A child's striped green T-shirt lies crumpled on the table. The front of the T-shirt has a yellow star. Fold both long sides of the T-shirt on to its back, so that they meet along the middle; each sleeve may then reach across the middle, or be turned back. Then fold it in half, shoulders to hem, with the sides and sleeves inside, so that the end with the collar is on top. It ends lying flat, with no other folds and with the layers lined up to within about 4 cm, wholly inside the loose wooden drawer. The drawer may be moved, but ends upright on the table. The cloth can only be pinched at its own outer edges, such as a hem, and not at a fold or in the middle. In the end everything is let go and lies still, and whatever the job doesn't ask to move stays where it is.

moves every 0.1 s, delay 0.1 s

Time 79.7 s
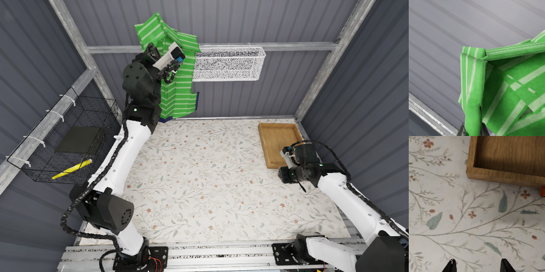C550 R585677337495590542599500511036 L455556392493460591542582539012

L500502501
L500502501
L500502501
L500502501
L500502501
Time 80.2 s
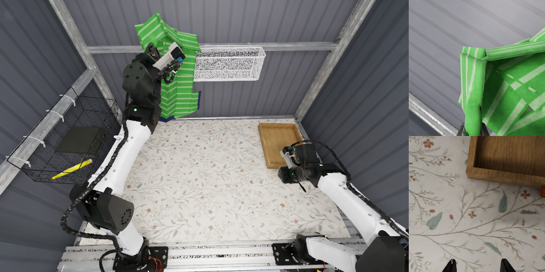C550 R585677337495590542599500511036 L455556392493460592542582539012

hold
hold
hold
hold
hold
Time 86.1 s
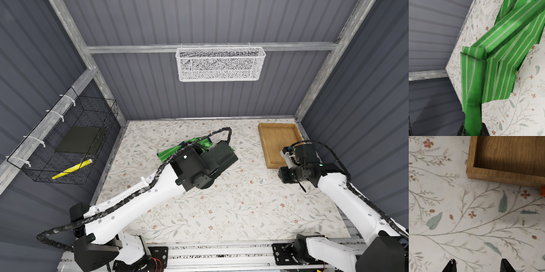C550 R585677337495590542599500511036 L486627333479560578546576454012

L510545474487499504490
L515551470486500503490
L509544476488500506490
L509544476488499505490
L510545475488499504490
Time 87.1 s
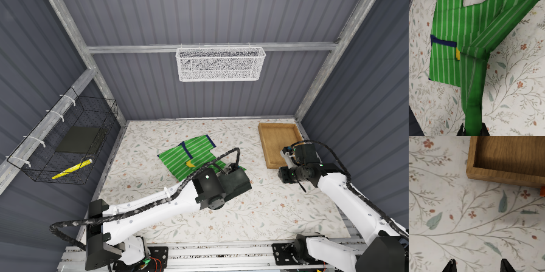C550 R585677337495590542599500511036 L499647318491577563556556439012

L508544476490501505490
L508545477490500505490
L508546476490500503490
L510552471488501503490
L505545476490501505490
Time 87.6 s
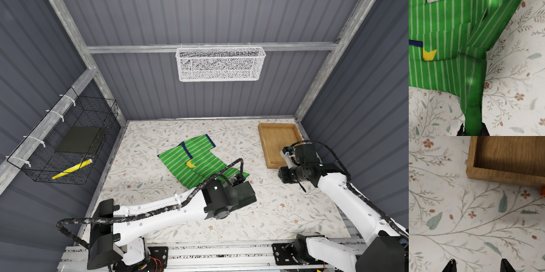C550 R585677337495590542599500511036 L506658310498583555560545434012

L506545477490501504490
L507547475490500503490
L509553471489501503490
L504546475491501505490
L503546476490501504490
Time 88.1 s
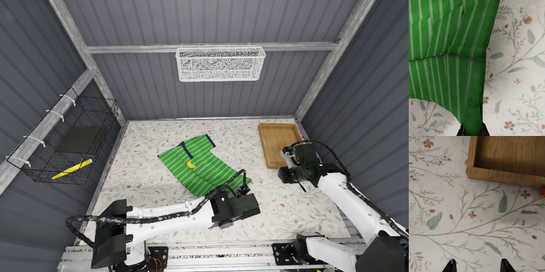C550 R585677337495590542599500511036 L513670302505588546562533429012

L503547476489501503490
L504552473488502503490
L501548476490502505490
L499544478490502504490
L497540481491502503490
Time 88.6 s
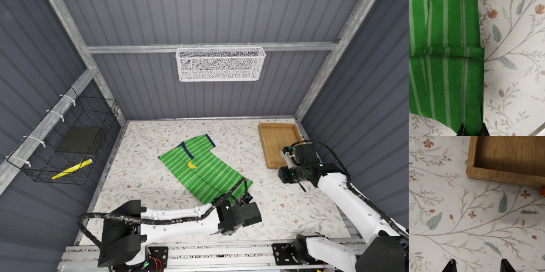C550 R585677337495590542599500511036 L519680296512592537564521426012

L494539482491502504490
L492538484492502506490
L492535485493502506490
L490534486494502507490
L488533486494502508490
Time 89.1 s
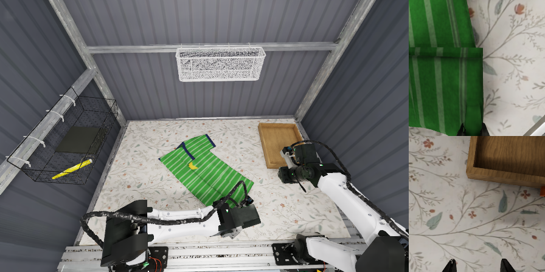C550 R585677337495590542599500511036 L522686294519593531565511425012

L487533487494502508490
L486533487494502508490
L485532487495503509490
L484529488495502509490
L483527489496502510490
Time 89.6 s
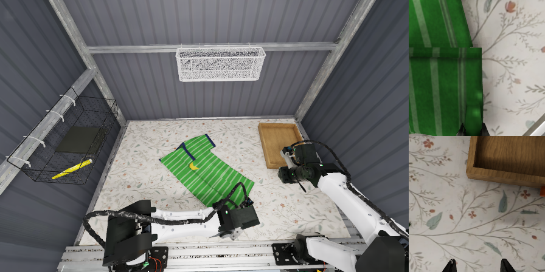C550 R585677337495590542599500511036 L524689292522594527565507424012

L482525490497502511490
L481525491497502511490
L481525491497502511490
L481525491497502511490
L483521491497502510490
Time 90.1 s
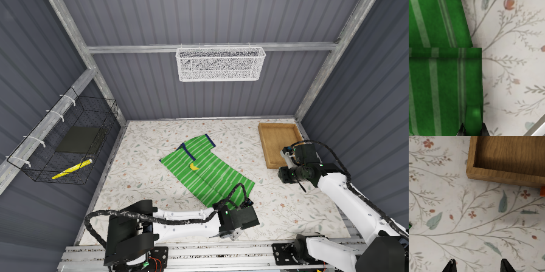C550 R585677337495590542599500511036 L523691292521594526565506424012

L487513493498502507490
L492505495499502505490
L494502497500501503490
L496501499
L497501500
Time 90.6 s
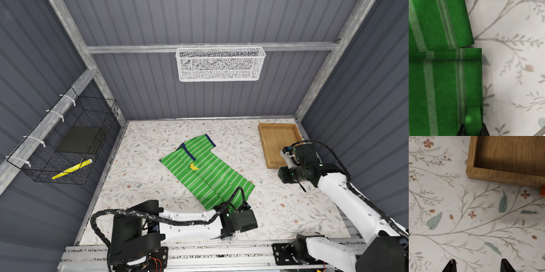C550 R585677337495590542599500511036 L520696290516596524563509423012

L498501501
hold
hold
hold
hold
R496487492500503500500 L500500501500500500518
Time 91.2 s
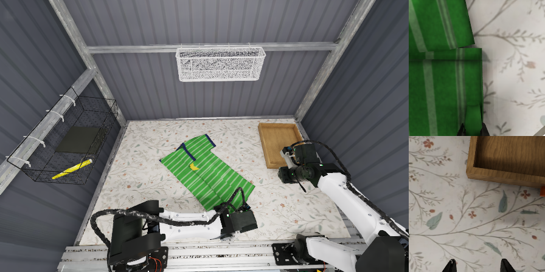C550 R585677337495590542599500511036 L520696289515596524563509423012

R492475484500505500500 L500499501500500500518
R491471483500506500500 L500499501500500500514
R483473485501512500500
R476484485499519501500
R473495485497522501500 L495485500501498500500
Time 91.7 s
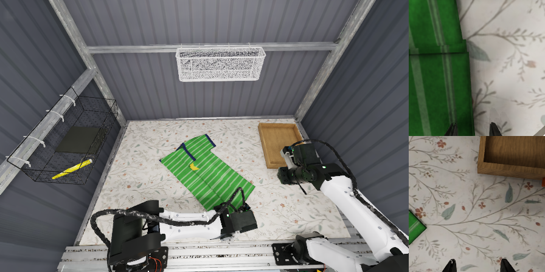C550 R579671332496591542600501507036 L520696289515596524562510422028

R479496488498525501500 L489472500501497499500
R485496492499526500500 L485459500501496498500
R485498494500525500500 L480454509503493495500
R485499494500524499500 L475457516504490495500
R484499495500523499500 L469464523505488496500
